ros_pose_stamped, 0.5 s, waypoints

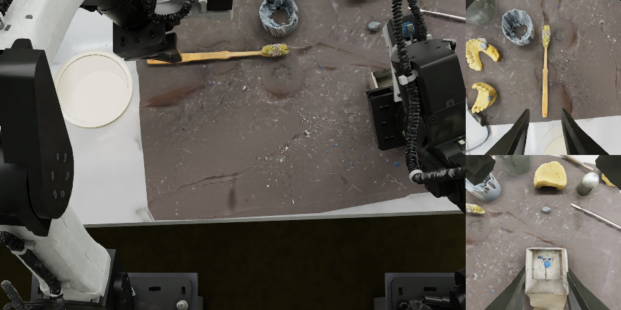R 261 -139 29, 56 10 -82, 22 -97 3, 51. L 329 144 64, -3 -32 -95, -100 -6 5, 47. Camera -2 10 836, 23 7 -97, 0 -100 -7
right_pose: {position: {x: 0.2607, y: -0.1386, z: 0.0288}, orientation: {x: -0.948, y: -0.113, z: -0.298, w: 0.017}}
right_gripper: {position: 0.0513}
left_pose: {position: {x: 0.3288, y: 0.1435, z: 0.0641}, orientation: {x: 0.722, y: -0.673, z: 0.100, w: 0.128}}
left_gripper: {position: 0.0468}

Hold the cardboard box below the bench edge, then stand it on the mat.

right_pose: {position: {x: 0.2748, y: -0.1313, z: 0.0246}, orientation: {x: -0.935, y: -0.123, z: -0.330, w: 0.046}}
right_gripper: {position: 0.0502}
left_pose: {position: {x: 0.3263, y: 0.1469, z: 0.0849}, orientation: {x: 0.713, y: -0.682, z: 0.104, w: 0.123}}
left_gripper: {position: 0.0473}
